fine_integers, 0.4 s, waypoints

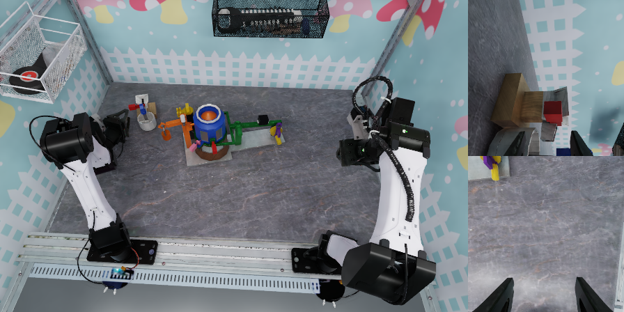R 238 -336 230, 48 7 -87, 14 -99 0, 54. L 477 405 73, 98 -19 -10, 8 -11 99, 38. Camera -198 -32 845, 56 2 -83, 5 -100 1
23758,-33618,22998,-29964,-2157,-7804,5394,47684,40508,7310,14404,10761,10943,3834

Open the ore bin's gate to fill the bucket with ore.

23754,-33625,22996,-29971,-2154,-7807,5500,47861,40391,7778,13294,10288,10136,3952
